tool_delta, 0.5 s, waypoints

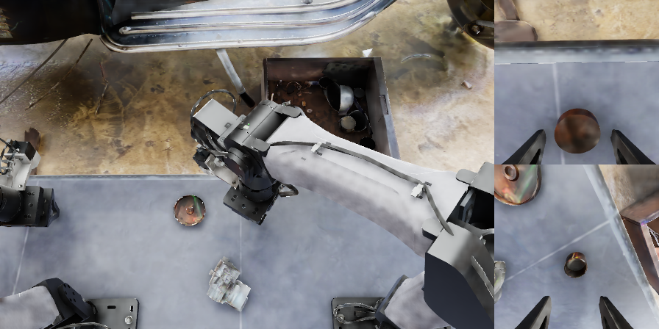R 22 631 184, 2 100 -2, 53 0 85, 47. L -394 692 179, 1 99 12, 100 -1 0, 66. Camera 884, 1 93 37, 100 -1 0

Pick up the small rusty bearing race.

R501500497500501500501 L503499500501501500501
